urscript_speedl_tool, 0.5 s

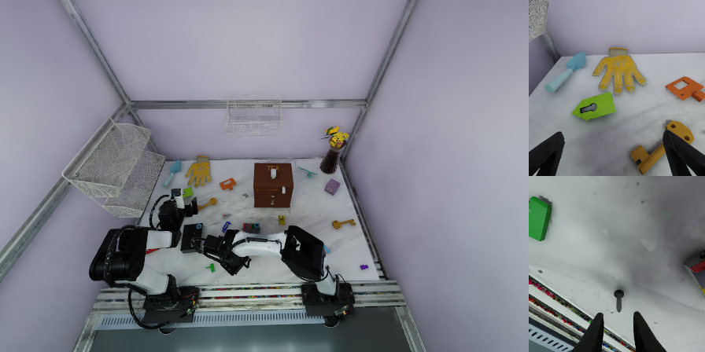R -108 857 216, -1 100 -1, 62 1 78, 28. L -382 803 497, -7 35 94, 100 4 6, 96. Camera 904, 0 78 63, 100 0 0

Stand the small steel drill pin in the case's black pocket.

speedl(in_tool([-0.001, 0.001, 0.026, 0.00, 0.00, 0.00]), a=5) # right
rq_move(178) # right
speedl(in_tool([0.000, 0.000, 0.000, 0.00, 0.00, 0.00]), a=5) # left
rq_move(0) # left
